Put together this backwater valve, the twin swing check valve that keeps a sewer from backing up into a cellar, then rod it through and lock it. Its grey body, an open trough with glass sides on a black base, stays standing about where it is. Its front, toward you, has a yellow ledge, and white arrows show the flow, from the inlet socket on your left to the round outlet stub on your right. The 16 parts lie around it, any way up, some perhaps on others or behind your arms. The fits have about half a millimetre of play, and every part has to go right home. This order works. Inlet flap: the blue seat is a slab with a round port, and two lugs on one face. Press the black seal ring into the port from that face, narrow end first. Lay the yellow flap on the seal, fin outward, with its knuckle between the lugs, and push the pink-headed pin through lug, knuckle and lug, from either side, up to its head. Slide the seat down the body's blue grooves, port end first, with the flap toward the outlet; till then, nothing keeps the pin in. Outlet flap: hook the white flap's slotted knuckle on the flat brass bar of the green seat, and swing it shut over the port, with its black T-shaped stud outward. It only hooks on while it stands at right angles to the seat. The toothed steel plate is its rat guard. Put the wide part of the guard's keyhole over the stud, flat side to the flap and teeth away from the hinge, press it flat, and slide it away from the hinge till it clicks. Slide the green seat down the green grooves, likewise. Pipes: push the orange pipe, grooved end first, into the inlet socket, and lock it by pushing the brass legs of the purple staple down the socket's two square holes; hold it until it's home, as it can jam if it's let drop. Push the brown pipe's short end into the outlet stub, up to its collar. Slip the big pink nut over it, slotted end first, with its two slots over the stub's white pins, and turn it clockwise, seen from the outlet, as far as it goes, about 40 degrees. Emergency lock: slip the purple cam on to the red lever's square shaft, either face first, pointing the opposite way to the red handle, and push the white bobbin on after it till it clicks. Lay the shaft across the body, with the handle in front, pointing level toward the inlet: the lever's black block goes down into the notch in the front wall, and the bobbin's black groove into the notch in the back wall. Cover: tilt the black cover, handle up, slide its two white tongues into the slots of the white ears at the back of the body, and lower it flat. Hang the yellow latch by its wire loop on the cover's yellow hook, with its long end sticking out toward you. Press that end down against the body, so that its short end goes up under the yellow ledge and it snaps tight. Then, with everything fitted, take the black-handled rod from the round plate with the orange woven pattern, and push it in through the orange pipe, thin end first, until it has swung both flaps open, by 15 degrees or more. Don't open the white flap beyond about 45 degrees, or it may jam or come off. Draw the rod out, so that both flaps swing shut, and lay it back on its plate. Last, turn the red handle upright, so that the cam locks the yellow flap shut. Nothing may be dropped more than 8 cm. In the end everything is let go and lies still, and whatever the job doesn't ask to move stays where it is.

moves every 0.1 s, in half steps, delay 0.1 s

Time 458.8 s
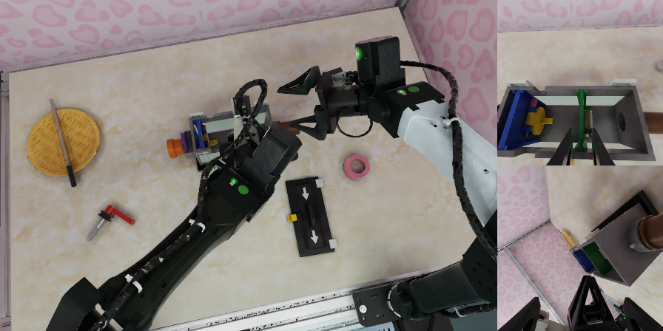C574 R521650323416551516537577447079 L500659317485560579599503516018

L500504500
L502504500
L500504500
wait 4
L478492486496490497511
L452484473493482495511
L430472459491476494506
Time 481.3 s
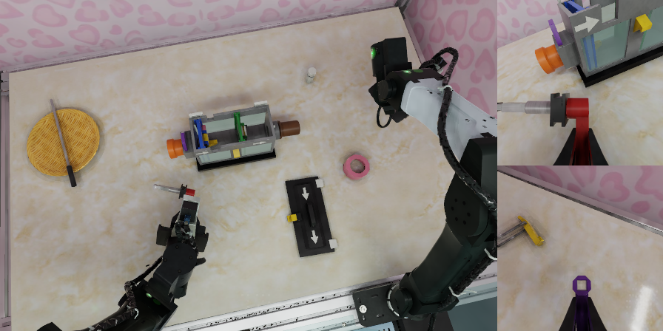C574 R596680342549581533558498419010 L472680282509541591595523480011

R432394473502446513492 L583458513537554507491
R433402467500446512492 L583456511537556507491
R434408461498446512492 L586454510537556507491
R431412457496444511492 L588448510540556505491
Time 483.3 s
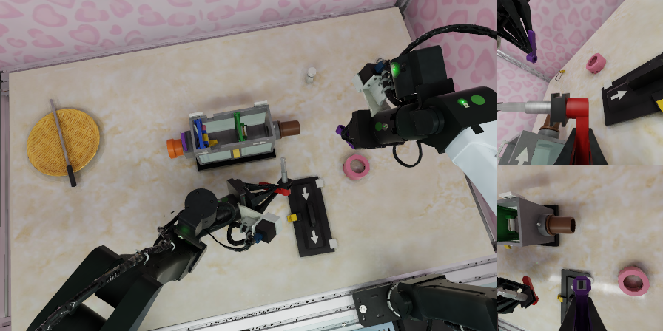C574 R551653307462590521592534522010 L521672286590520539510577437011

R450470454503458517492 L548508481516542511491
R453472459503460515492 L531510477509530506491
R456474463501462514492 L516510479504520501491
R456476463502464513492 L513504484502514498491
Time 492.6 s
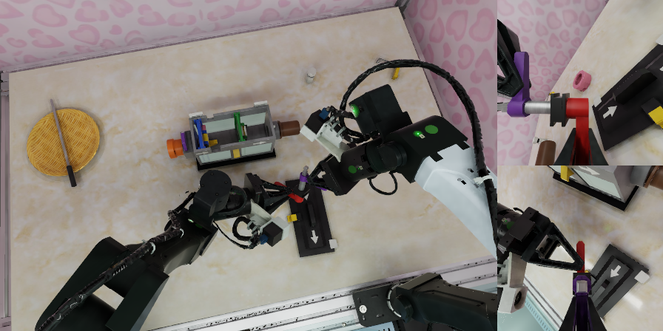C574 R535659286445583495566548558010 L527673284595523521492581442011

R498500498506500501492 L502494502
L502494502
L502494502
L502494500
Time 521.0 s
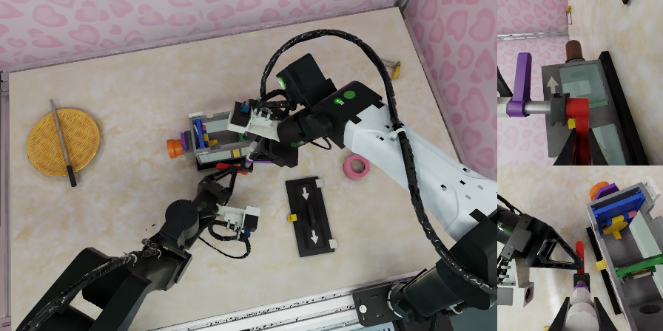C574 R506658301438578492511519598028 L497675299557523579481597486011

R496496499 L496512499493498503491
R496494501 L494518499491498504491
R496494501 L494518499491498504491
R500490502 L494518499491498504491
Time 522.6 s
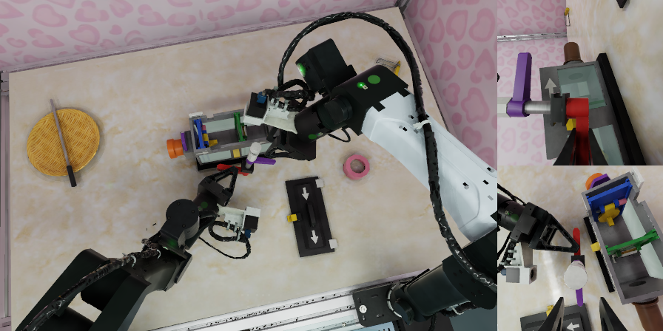C574 R514653302440580491512520597034 L497676299557525578479596484011

R494474499503498507500
R496484499
R498494502
hold
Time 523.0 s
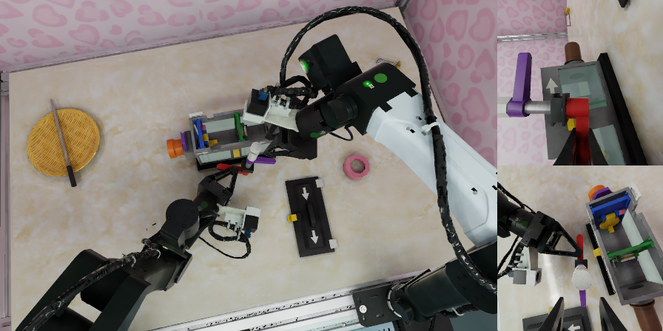C574 R513649302438578492510519598034 L497676299557525578479597484011

R500504500
R500504500
R500504502
R502504502
R502504502
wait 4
R495496513488512498500
R491488525478522498500
R488486534468532498500
R489496535458538496500
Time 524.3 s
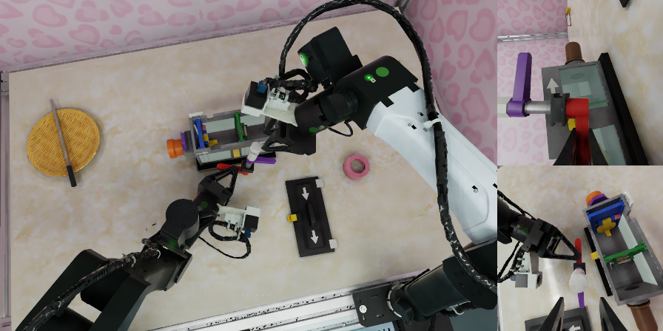C574 R511646304437577493514520597034 L497675299557525578480597484011

R495506529452540495500
R495508528450542495500
R494510523450542495500
R494512523450542495500
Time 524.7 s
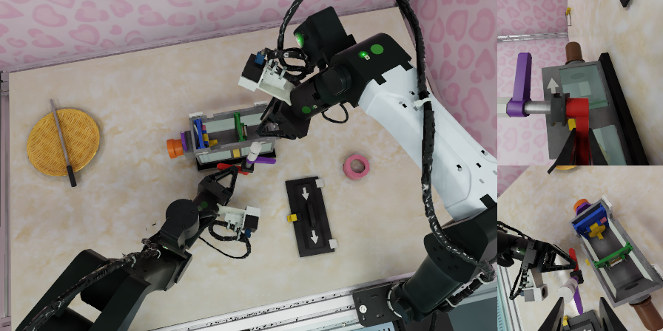C574 R509644310436576491530536588034 L497675299557525578480597484011

R494516523452544495500
R494520523452544495500
R494524523452544495500 L496484487484496497491
R493526525452542497500 L495468475471492495491
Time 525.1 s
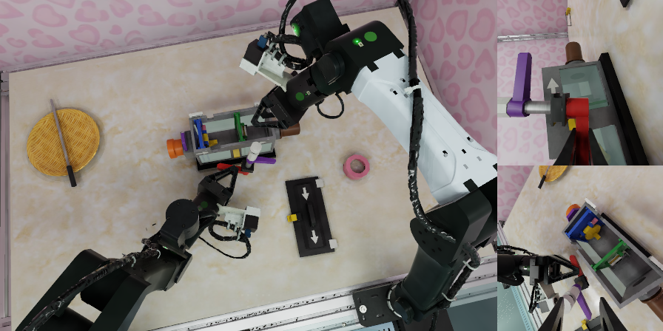C574 R508644314435576489547550573034 L497675299557525578480597484011

R493534525452542497500 L490454464457490492491
R494538523452542497500 L488462453447488492491
R493544527454542496500 L484494446435488498491
R490546533456542498500 L482514444427486501491
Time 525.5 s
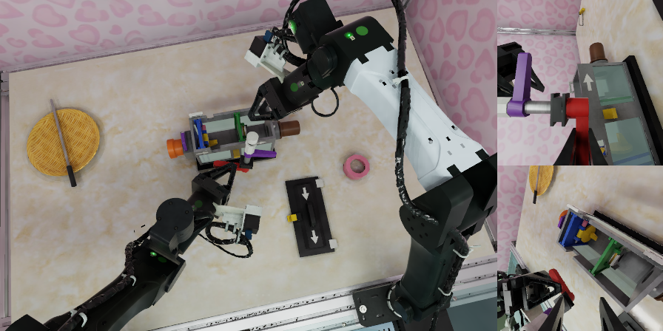C574 R507647317434574487558561554034 L496661297557526578486597478011

R487548538458544498500 L477520447424486502491
R486548540460544499500 L475520451425484500491
R488536532470532498500 L472524456425486500491
R492520523482520501500 L469526458425486500491
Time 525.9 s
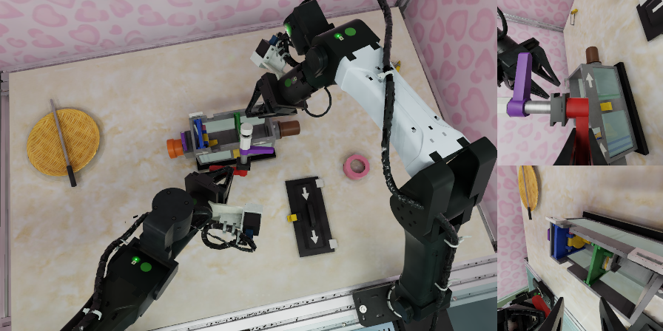C574 R505654320434573485569568525034 L495653292553545572492587452011

R495510515491512502500 L470530464425488498491
R498508512495508503500 L467528467427488497491
R498510512496506501500 L470532474427488497491
R501510508 L474542477427490497491
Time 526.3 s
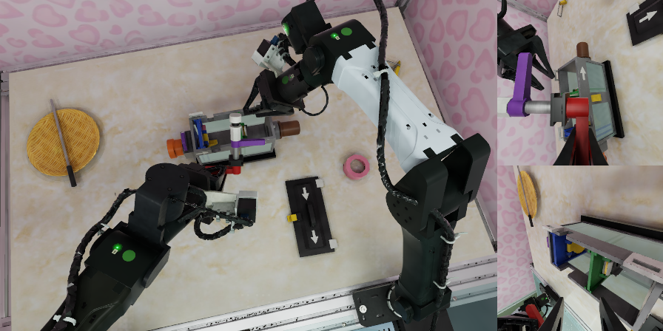C574 R505654322433572485570569519034 L492649291550560562498572431011

R501510506 L475556483425490496491
R499510506 L474558485424490494491
R499510504 L473558493426490494491
R500508502 L474554495428492493491
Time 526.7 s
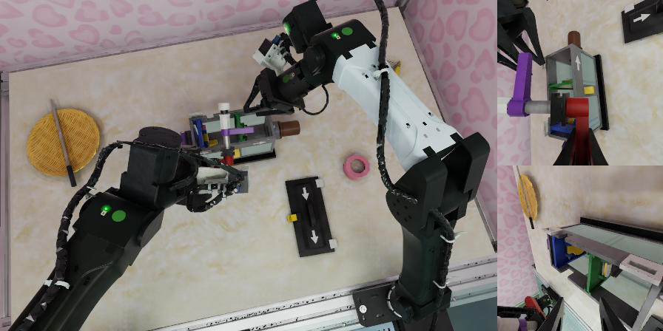C574 R505655323432572485570569516034 L488650296548573548505553415011

L481546482442496493491
L484544477444496494491
L487540473447496492491
L489536484449496492491
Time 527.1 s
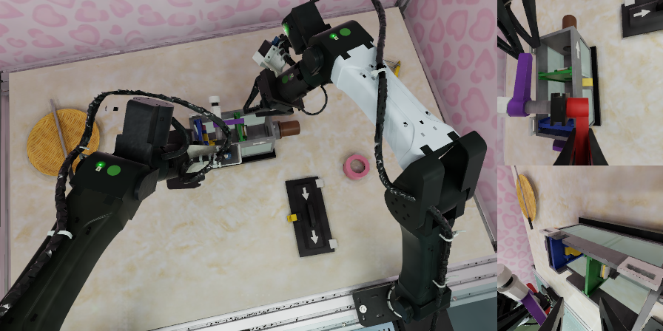C574 R505656323432572485570569516034 L485653300548580537510537408011

L488536477454496494491
L489536470456498494491
L492532468458498494491
L493528474460498495491
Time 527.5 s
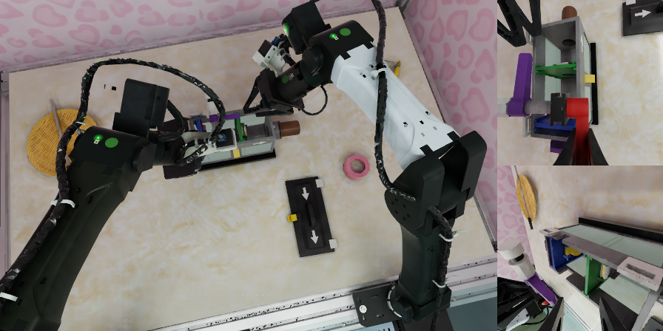C574 R505656323432572485570569516034 L483655304549583528513524404011

L492528476460496495491
L491530474458496494491
L493530470461496493491
L494528464465498493491
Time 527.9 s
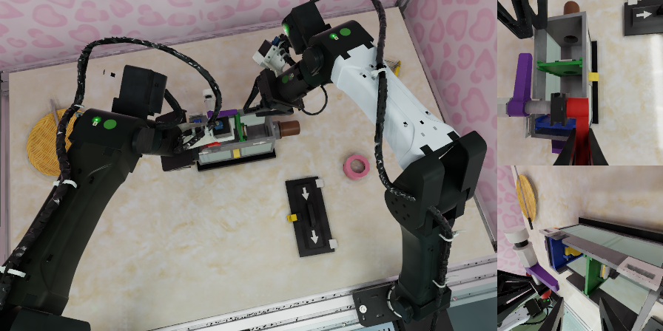C574 R505656323432572485570569516034 L482655306549584523515517403011

L497526461469500494491
L501522462472500495491
L501522464474500495491
L500522465474500495491
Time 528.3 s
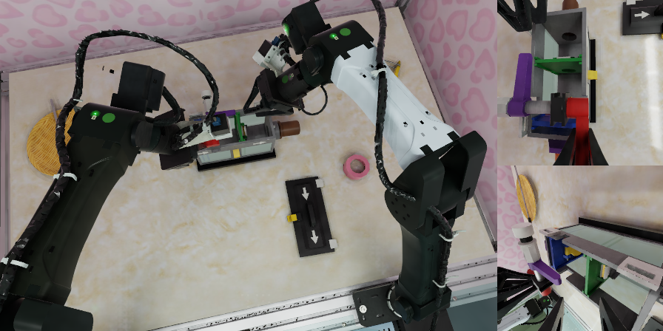C574 R505656323432572485570569516034 L481656306549585520516514402011

L500522465474500495491
L500520469478500496491
L499514473482500499491
L499506482490500500491
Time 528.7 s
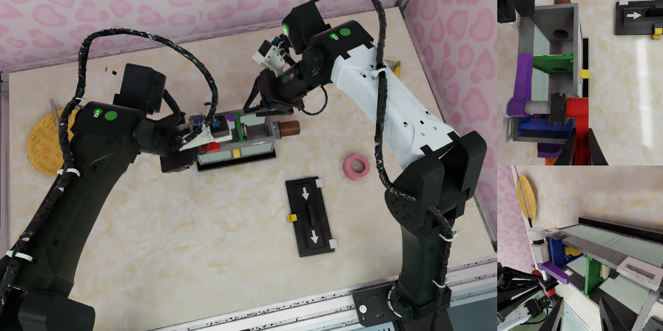C574 R505656323432572485570569516034 L481658304551585514516506401011

L500502488494500501491
L499502496
hold
hold
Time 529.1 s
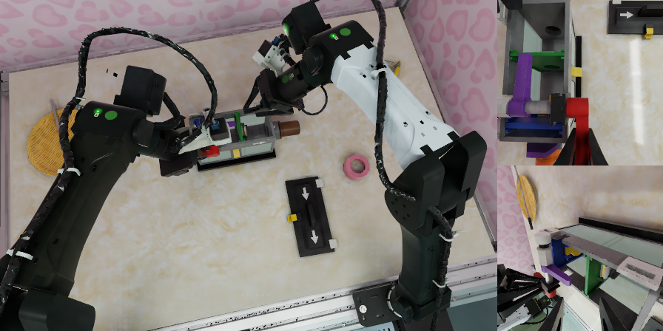C574 R505656323432572485570569516034 L481659302551586510516502401011

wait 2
L504506503
L506510501502502498491
L504512501
L506518501
L504524499502502500491
L505524495
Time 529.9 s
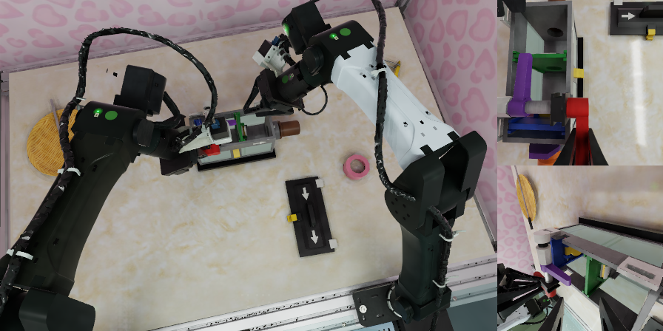C574 R505656323432572485570569516034 L481659302551585511516503401011

L503520494
L503514496
L503512496
L503514494
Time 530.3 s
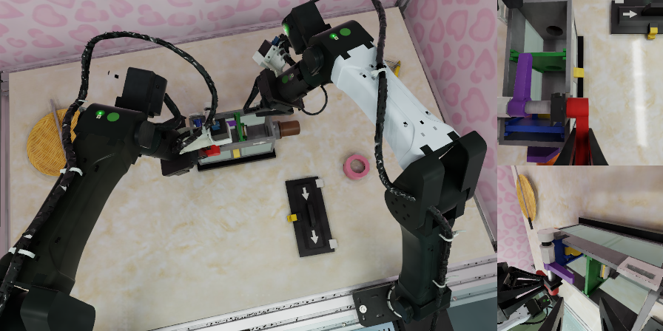C574 R505656323432572485570569516034 L481660302551585512516504401011

L503514494
L501510494
L500504498
hold
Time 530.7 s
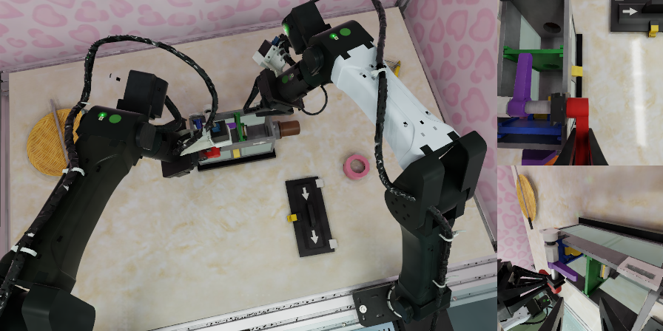C574 R505656323432572485570569516034 L481662302551585511516503401011

hold
hold
hold
hold
hold
hold
L502498498
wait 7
L498502500
L498506500
L498508502
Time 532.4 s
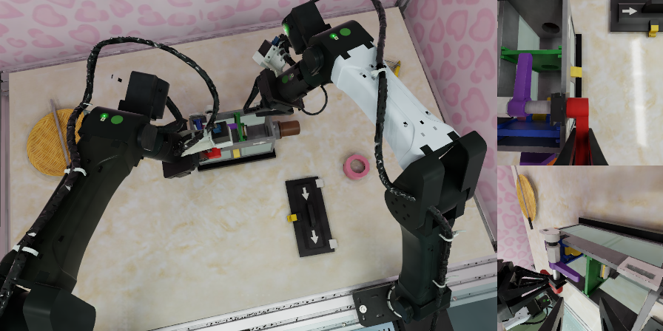C574 R505656323432572485570569516034 L482662302551585511516503401011

L498506502498500500491
L498506502
L498508502
L498512502496500501491
L500514502
L498514502
L498514502
L498514502
L500514502
L500514502
L498512502
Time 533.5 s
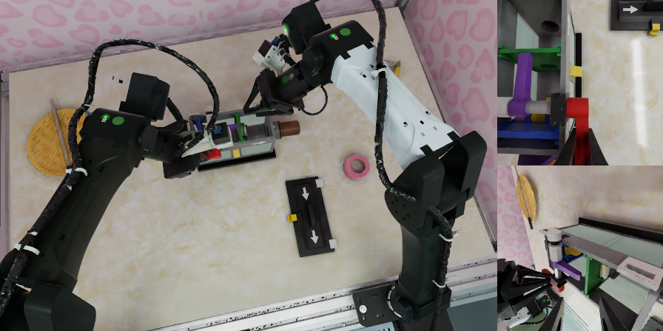C574 R505656323432572485570569516034 L482663302551585511516503401011

L498510502
hold
hold
L502494500
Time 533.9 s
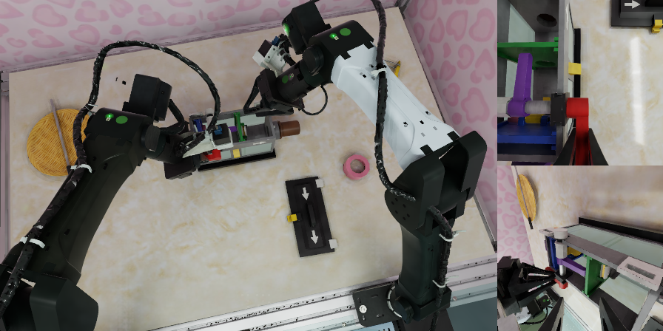C574 R505656323432572485570569516034 L481666302550586509516501401011

L502494500
L502494500
L500496500
L500496500
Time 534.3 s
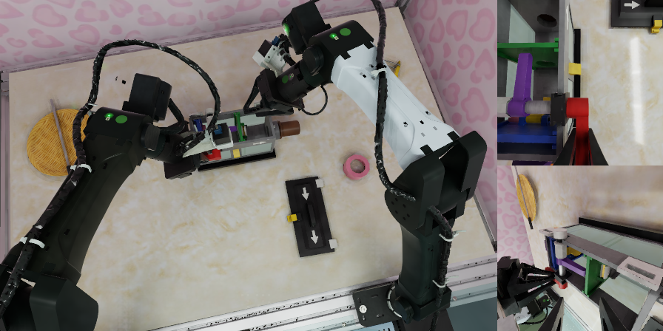C574 R505656323432572485570569516034 L481665302550586509516501401011

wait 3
L500504500
L500508500
L500512500
L500518502502500498491
L498524502505498497491
L498524502
L500516500
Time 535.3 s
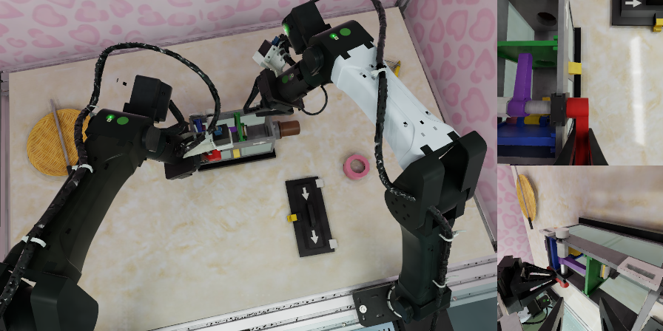C574 R505656323432572485570569516034 L481667302551586509516501401011

L502506500
L500506500
L502506500
L502506500
L502504500
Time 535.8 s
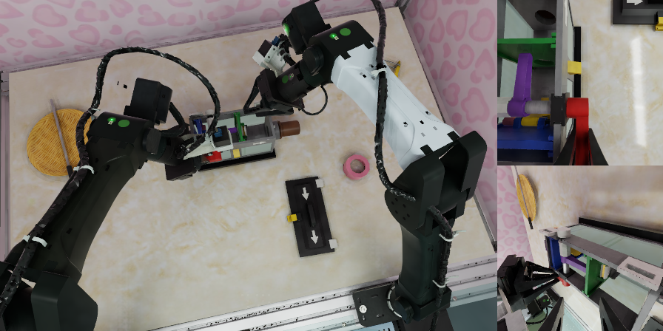C574 R505656323432572485570569516034 L481668302551585510516502401011

L500504500
hold
hold
hold
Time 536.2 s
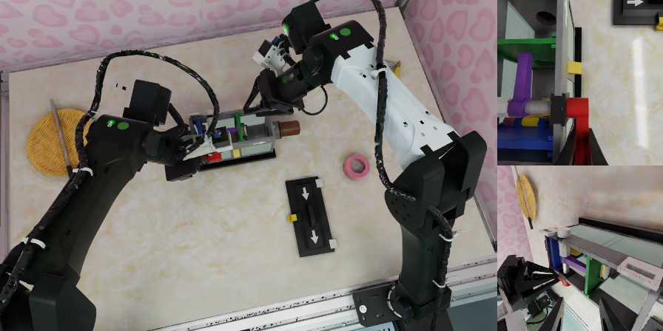C574 R505656323432572485570569516034 L481668302552585511516503401011

hold
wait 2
L502502500500500502514
L504500499500500500507
hold
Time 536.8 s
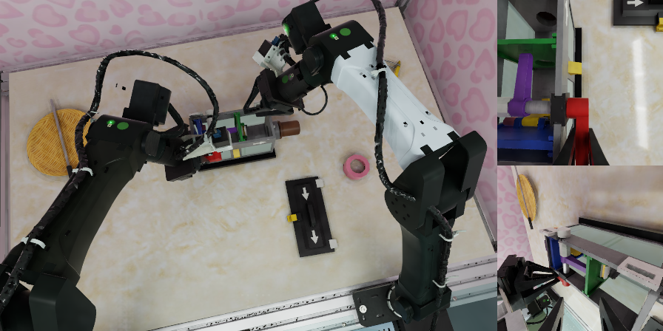C574 R505656323432572485570569516034 L482668302552585511516503401016

L499498504
L500496502
L498496502
L493492503
L489486502504498501500
L486478499
L484468497
L471444495
L455422492500502502500
